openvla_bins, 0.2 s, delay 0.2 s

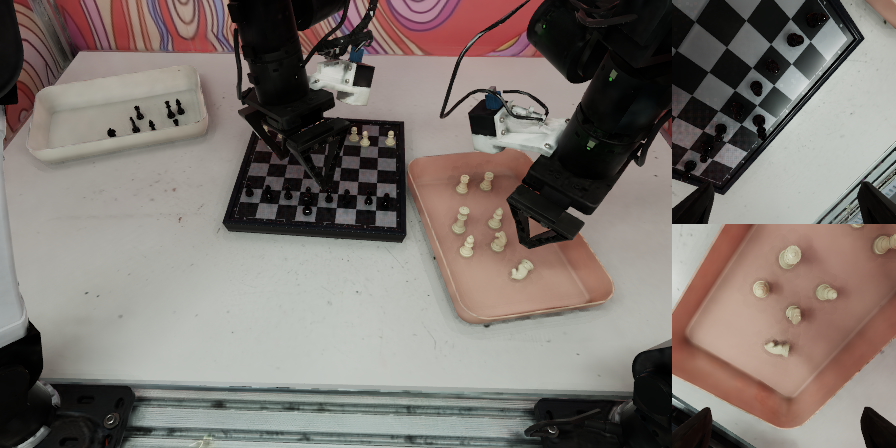R 231 -14 492, 1 55 83, 67 -62 41, 90. L -41 -73 547, 16 76 63, 59 44 -68, 90. Camera 483, 0 -66 -75

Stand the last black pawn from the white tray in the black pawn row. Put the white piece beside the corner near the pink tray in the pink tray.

128 128 128 128 128 128 255 97 136 121 146 113 111 255
